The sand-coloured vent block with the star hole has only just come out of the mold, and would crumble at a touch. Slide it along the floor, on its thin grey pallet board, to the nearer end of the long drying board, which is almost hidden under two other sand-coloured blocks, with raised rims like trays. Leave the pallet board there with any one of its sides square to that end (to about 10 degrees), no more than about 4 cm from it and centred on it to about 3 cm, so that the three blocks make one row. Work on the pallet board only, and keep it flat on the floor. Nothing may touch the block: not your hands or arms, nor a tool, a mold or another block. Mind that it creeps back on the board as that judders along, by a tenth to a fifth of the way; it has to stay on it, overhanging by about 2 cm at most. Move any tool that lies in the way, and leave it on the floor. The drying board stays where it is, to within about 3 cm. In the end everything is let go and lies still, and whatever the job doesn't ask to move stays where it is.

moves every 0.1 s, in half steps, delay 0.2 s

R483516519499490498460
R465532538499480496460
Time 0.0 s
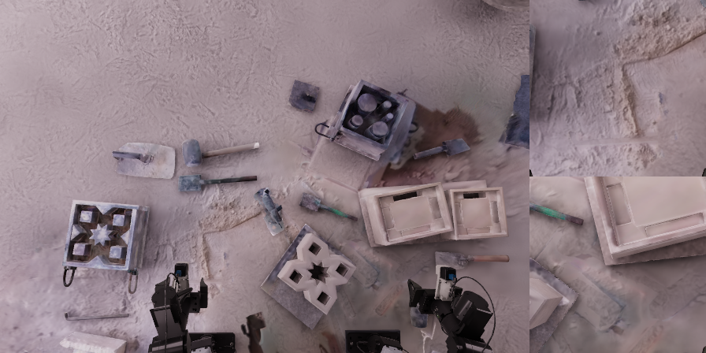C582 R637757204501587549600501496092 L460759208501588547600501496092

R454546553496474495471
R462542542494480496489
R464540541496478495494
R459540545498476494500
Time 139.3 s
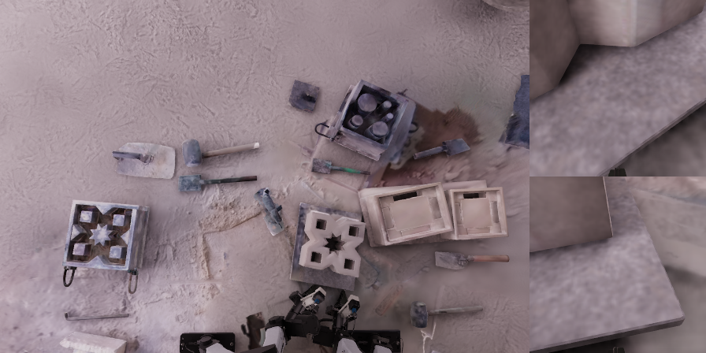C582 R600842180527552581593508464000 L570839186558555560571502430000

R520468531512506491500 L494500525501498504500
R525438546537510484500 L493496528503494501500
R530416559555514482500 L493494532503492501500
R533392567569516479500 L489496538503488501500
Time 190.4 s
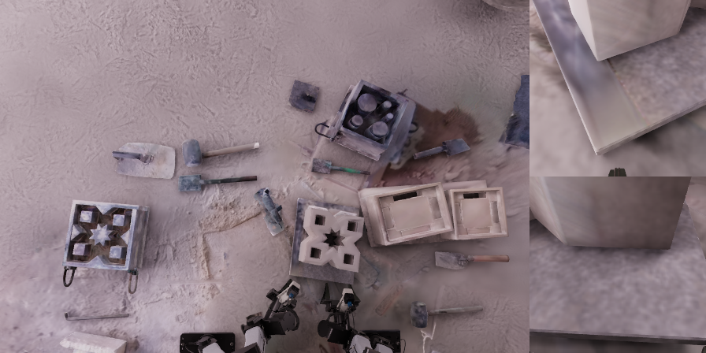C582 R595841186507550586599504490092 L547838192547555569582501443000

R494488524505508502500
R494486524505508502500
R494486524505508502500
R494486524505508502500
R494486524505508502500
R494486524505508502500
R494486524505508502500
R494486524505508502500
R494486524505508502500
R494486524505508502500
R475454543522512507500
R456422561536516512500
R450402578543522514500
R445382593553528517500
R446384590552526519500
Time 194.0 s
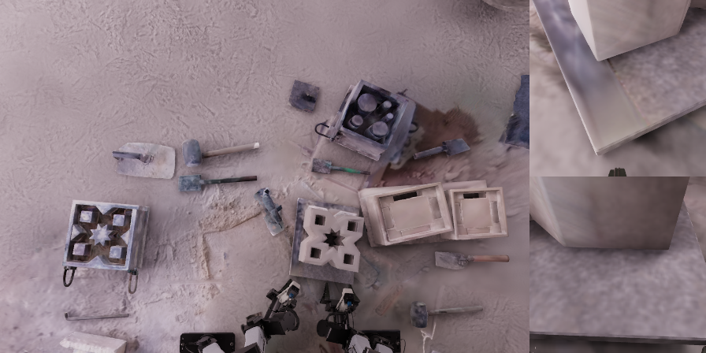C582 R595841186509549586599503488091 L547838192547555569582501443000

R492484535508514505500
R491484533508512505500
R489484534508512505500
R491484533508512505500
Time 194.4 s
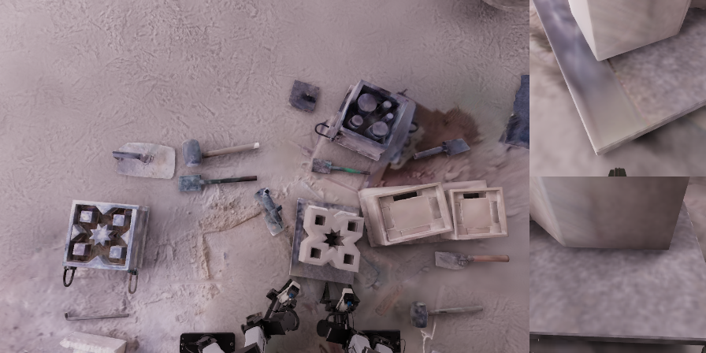C582 R595842186509549587599504488091 L547838192547555569582501443000

R491484533508512505500
R491484533508512505500
R491484533508512505500
R491484533508512505500
R491484533508512505500
R491484533508512505500
R491482533508512505500
R491482533508512505500
R491482533508512505500
R491482533508512505500
R482452549524518506500
R475422565539522507500
R473392578553530510500
R474362591565538510500
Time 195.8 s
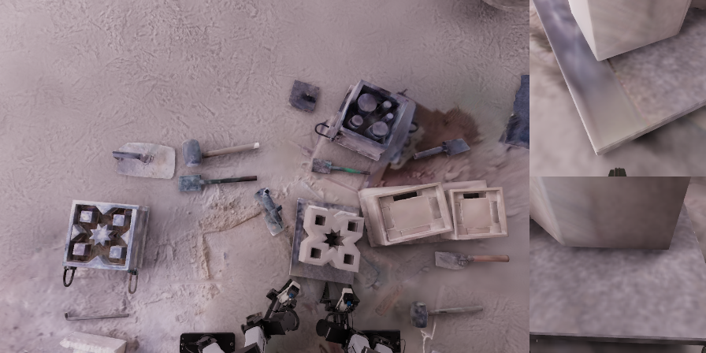C582 R595842186510549586599502487091 L547838192547555569582501443000

R475366588565536508500
R500500500500500500500
R500500500500500500500
R478480527516508513500
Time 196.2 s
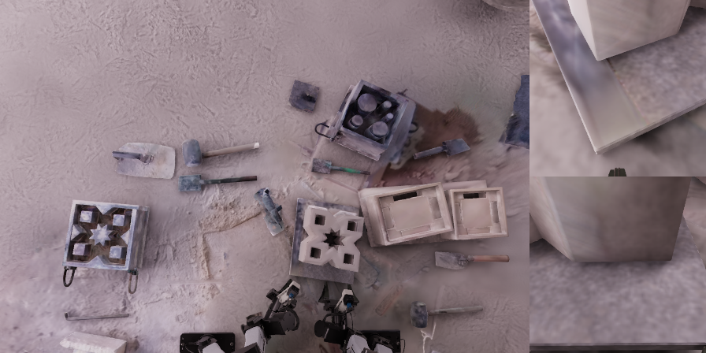C582 R595841186511547588599504486092 L547838192547555569582501443000

R483486523513504506500
R500498513505504496500
R503496509
R503496509
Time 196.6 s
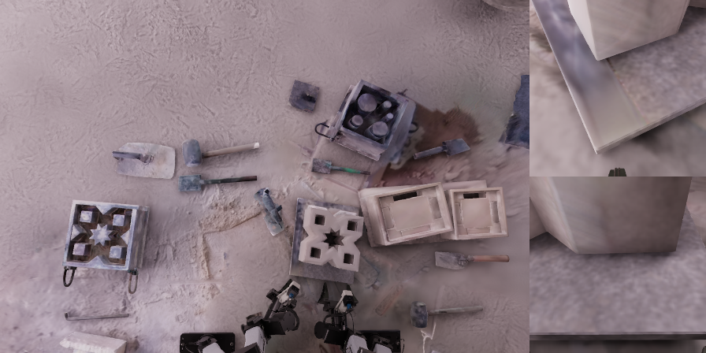C582 R593840187508544589599509487092 L547838192547555569582501443000

R503496508
R503496508
R500496506
R498496505
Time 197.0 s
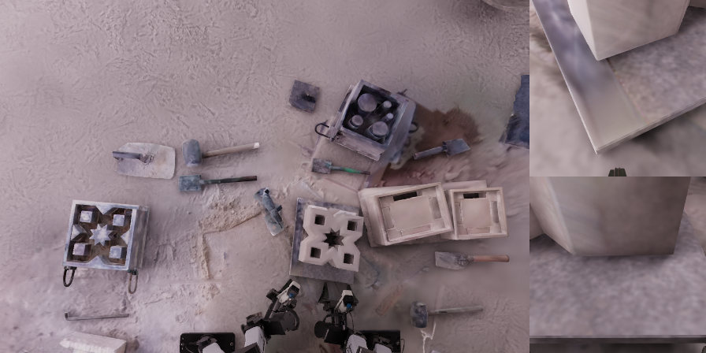C582 R593840187509544589599507486092 L547838192547555569582501443000

R497498503
hold
hold
hold
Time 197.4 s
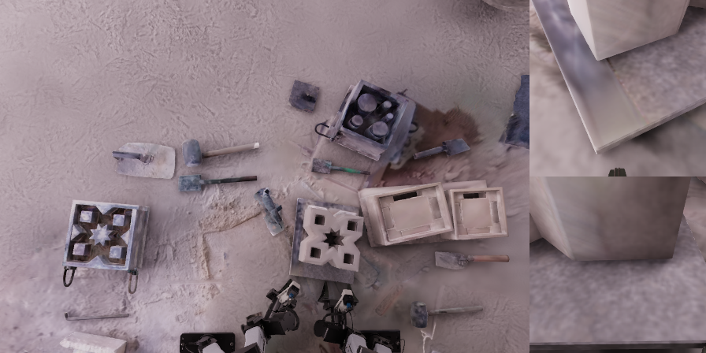C582 R593840188510543589599507485092 L547838192547555569582501443000

R500502500496498501500 L497500503500512500522
R499504498494498500500 L496500506500524500522
R499506498491496499500 L491504503499536503514
R499508496489494500500 L486512492498544507500
R500510496487494500500 L491510488498550507500
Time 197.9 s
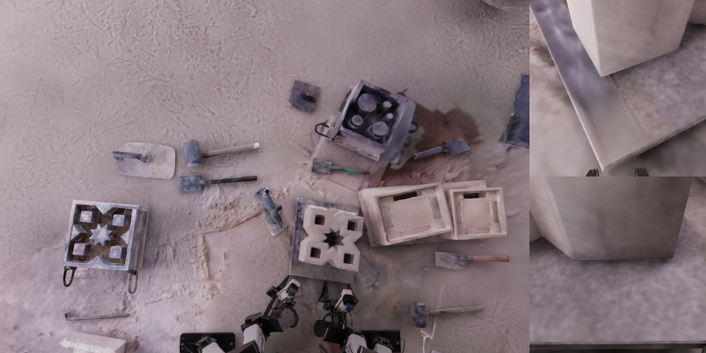C582 R593840188510544589599506485092 L547836195551553568581499441021

R500512496485494501500 L496508484498554507500
R500512494488494502500 L499508485500542504500
R500510494490496502500 L503508484499532503500
R501510497492498501500 L507512485499522503500
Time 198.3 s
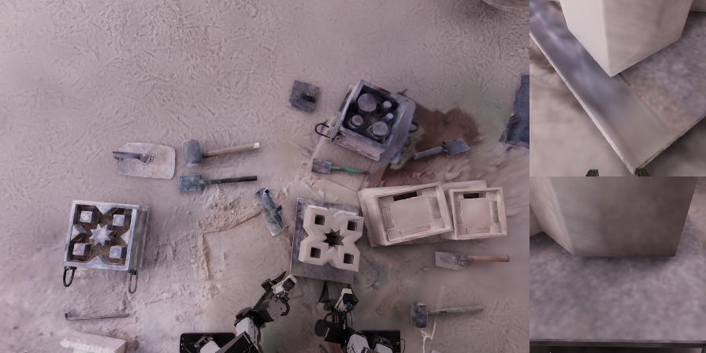C582 R593840187509547588599505487092 L544837198560554558569500428022

R501510502492498503500 L507514489497514503500
R500512506492500503500 L507514491497510503500
R503512509492500503500 L509516495497506503500
R501508515495504504500 L508514497497506503500
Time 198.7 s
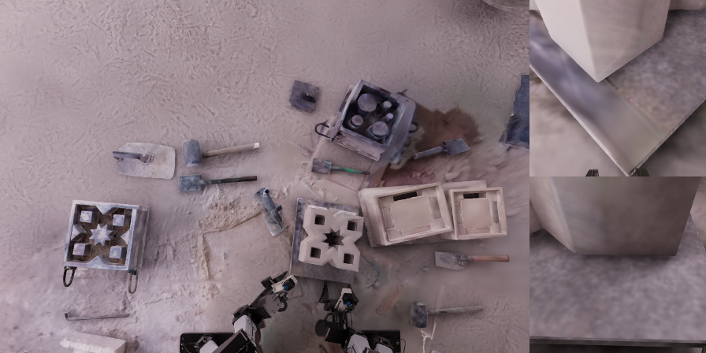C582 R593840187509548588599504488092 L545836197565554553563501422022

R501506519497506503500 L508516497497506503500
R501502525500508504500 L505518496497506503500
R500498530501510504500 L505520496497504503500
R499496532502510506500 L503518497497504503500
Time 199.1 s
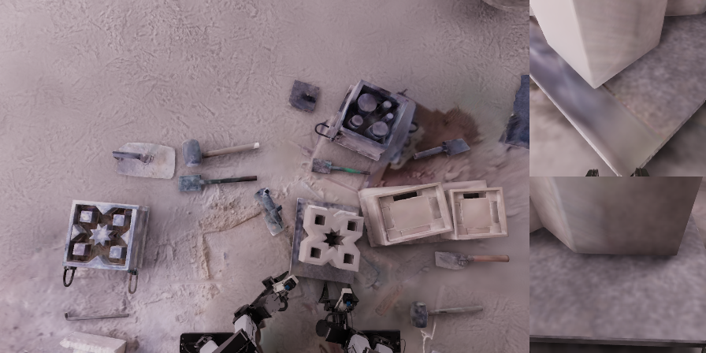C582 R593840187508548587599504489091 L546836198566553553562500422022

R499496532503510508500 L505516496
R501496532503510508500 L505512496
R501496532503510508500 L505514496
R501496532503510508500 L503510497
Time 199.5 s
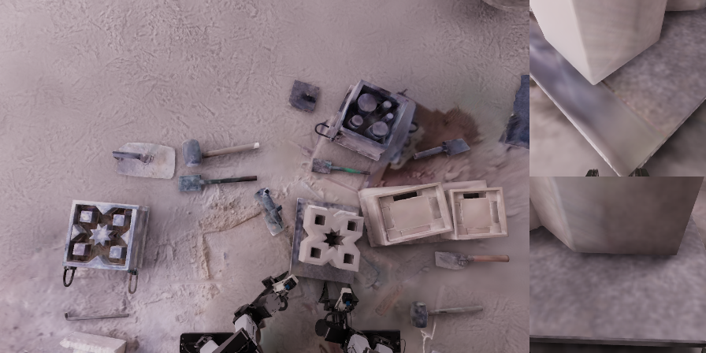C582 R593840187509548587599503488091 L546837198566554552562500421022

R501496532503510508500 L503506497
R501496532503508508500
R501496532503508508500
R501496532505508507500
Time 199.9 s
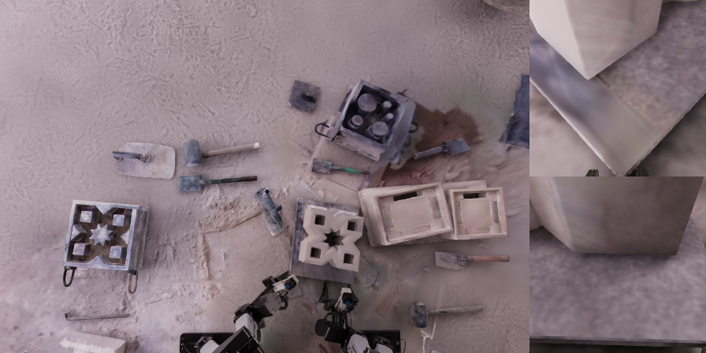C582 R593840187509549587599503488091 L546838197566555551561500421022

R501496532503508508500
R501496532503508508500
R501496532505508507500
R501496532505508507500
R501496532503508508500
R498500522500506506500
R493506505497500503500
R492510495494498502500
R492510496495498504500
R490508497495500504500
R492508496495498504500
R490508497496498506500
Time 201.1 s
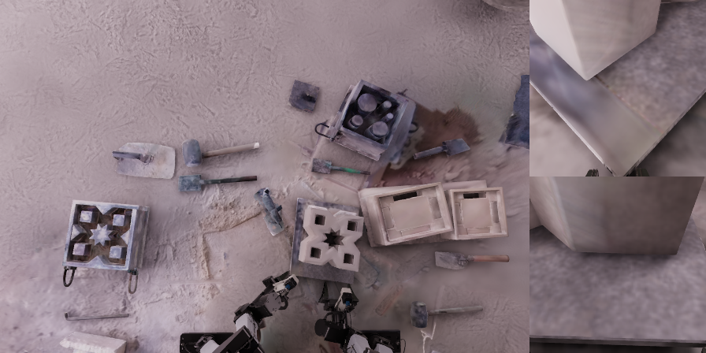C582 R593841187509549587599502488091 L546838197566555551561500420022

R492508496496498506500
R492508496496498506500
R492508496496498506500
R492508496496498506500
R492508496496498506500
R492508496496498506500
R492508496496498506500
R492508496496498506500
R492508496496498506500
R492508496496498506500
R490514497496500506500 L502502499
R489518498496500506500 L501504497
R489516500496500506500 L503504501
R492514503494500507500 L503502503
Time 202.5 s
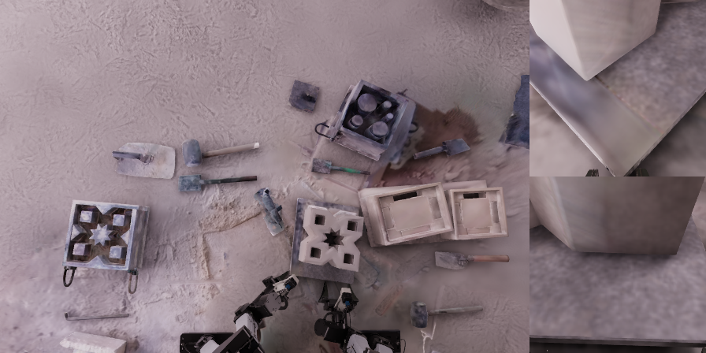C582 R593841187510548587599502488091 L547838197567555551561500420022

R494512507493502509500 L507502506
R496510512491504510500 L507502506
R494502519495506510500 L514498508500502500500
R493494528500508511500 L523492511501502497500
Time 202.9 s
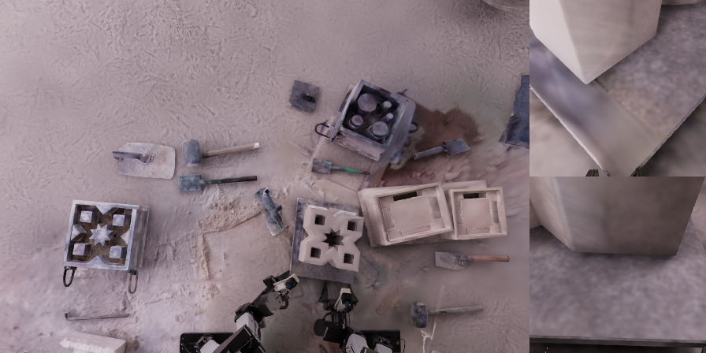C582 R593841187511547587599501488091 L547838198567555551561500420022

R493494528502508510500 L524490513
R493496528501508508500 L522490513
R493496528501508508500 L522490513
R493496528502508510500 L522490513
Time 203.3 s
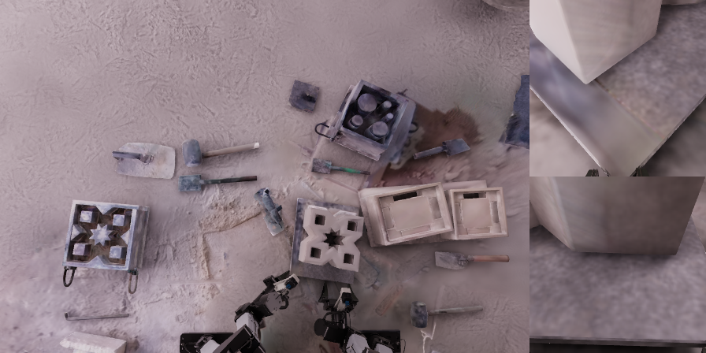C582 R593841187510548587599501487091 L547838198567555551561500420022

R493496528502508510500 L522490513
R493496528502508510500 L522490513
R493496528502508510500 L522490513
R493496528502508510500 L522490513
R493496528502508510500 L522490513
R493496528502508510500 L522490513
R493496528502508510500 L522490513
R493496528502508510500 L522490513
R493496528503508509500 L522490513
R486464543517514506500 L556454520509508484500
R481434558532518505500 L589418527517514470500
R481406571544526505500 L593414526516516468500
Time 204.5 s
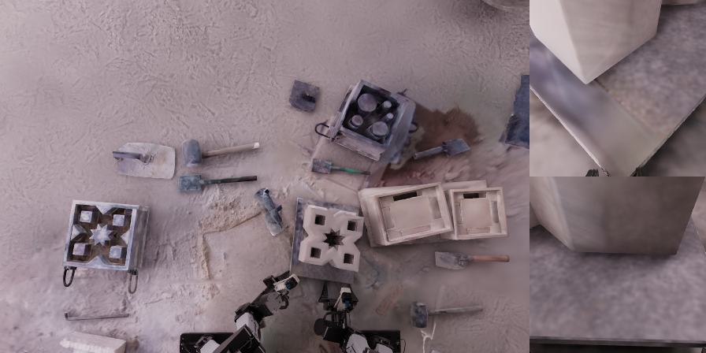C582 R593841187511549587599501487091 L547838198567555551560500420022

R500500500500500500500 L500500500500500500500
R500500500 L500500500500500500500
R499506496 L495506498
R497504497 L495506498
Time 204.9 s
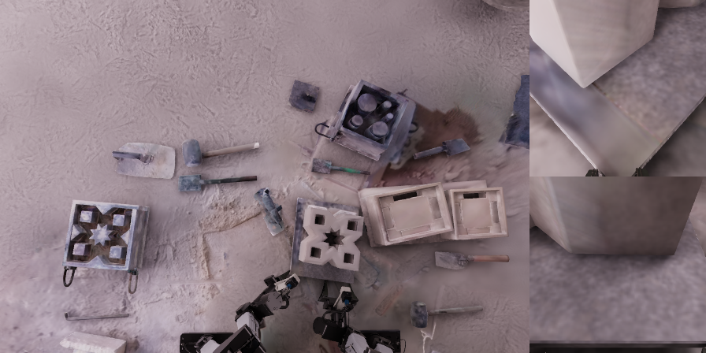C582 R594841188513549586599500485091 L548838198567554550560500420022

R499504496 L495506498
R497504497 L498506494
R497504497 L498506494
R492510490498498505500 L497508497497502503500
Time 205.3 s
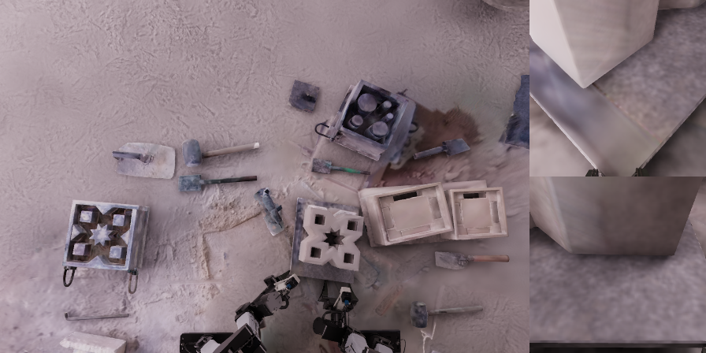C582 R594841188513548587599500485091 L548838198568553551560500420022

R486516484497494510500 L496512500496502506500
R490514489497496510500 L497510499498502505500
R494510496496496508500 L497510499498502505500
R501510502495498504500 L497510499498502505500
R506512504492500501500 L497510499498502505500
R510514503493500498500 L497510499498502505500
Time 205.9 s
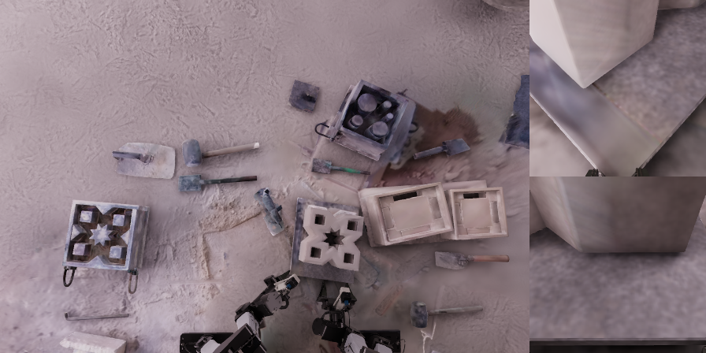C582 R592841188510548587599506486091 L548838198568553551560500420022

R509506512496504500500 L507504502499504503500
R508498523500508500500 L517498505500504500500
R508498521500508500500 L517498505
R508498521501508502500 L515498505
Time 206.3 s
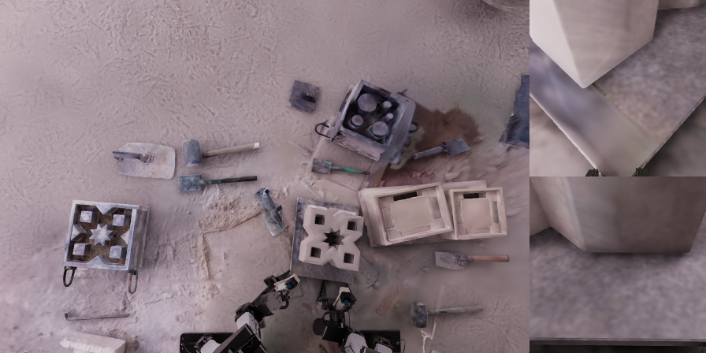C582 R591841188509548587599505487091 L548838198568553551560500420022

R508498521501508502500 L515498507
R508498521500508500500 L515498507
R508498521500508500500 L515498505
R508498521503508501500 L515498505
R508498521503508501500 L517498505
R508498521502508499500 L517498505
R508498521502508499500 L515498505
R508498521502508499500 L515498507
R508498521503508501500 L515498507
R508498521503508501500 L515498507
R508498521502508499500 L515498505
R500472536515514501500 L517498505
R493446551530522502500 L515498505501502497500
R493446551531522503500 L515498507
R491414567544528505500 L550466507507512485500
R490382583559534504500 L586434509511522472500
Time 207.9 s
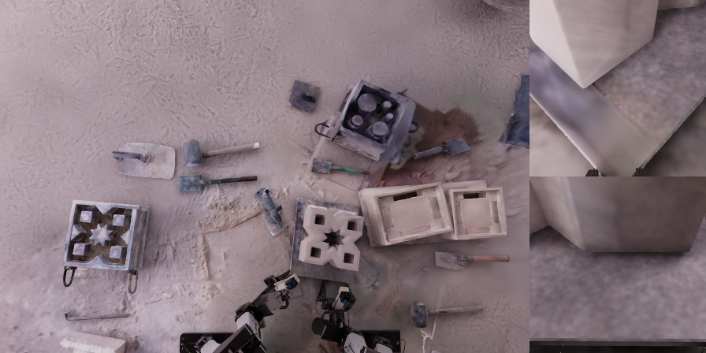C582 R591841188511549587599504486091 L548838198568553551560500420022

R489378581561536503500 L606414510515526465500
R489374579563536503500 L624392508517532460500
R500500500500500500500 L500500500500500500500
R500500500500500500500 L500500500
